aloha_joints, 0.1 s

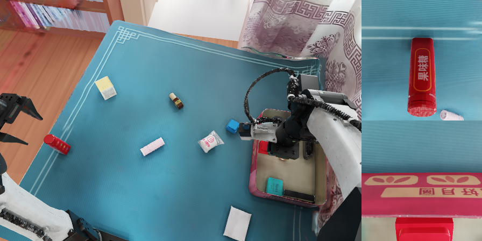R joints 9 116 89 -63 -3 -86, 374 -160 59, -1 5 -100, 100 9 -1, 31. L joints 55 113 97 -92 13 -34, 203 456 132, 1 -37 -93, 100 2 1, 67. Camera 94 18 699, 40 13 -91, 30 -95 0
[0.961, 1.969, 1.686, -1.601, 0.227, -0.592, 0.72, 0.163, 2.032, 1.545, -1.093, -0.046, -1.498, 0.33]

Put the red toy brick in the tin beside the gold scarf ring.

[0.961, 1.969, 1.686, -1.601, 0.227, -0.592, 0.72, 0.173, 2.033, 1.518, -1.052, -0.045, -1.488, 0.25]
